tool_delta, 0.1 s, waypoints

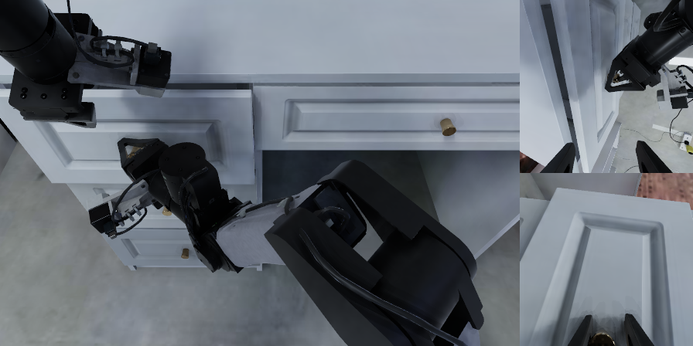R -212 450 384, -73 10 68, -14 -99 -1, 31. L -206 296 336, -2 92 39, -1 39 -92, 57. Camera 321, 0 80 60, 100 0 0

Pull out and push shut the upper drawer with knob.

R474493517507495496498 L500500500501500500501
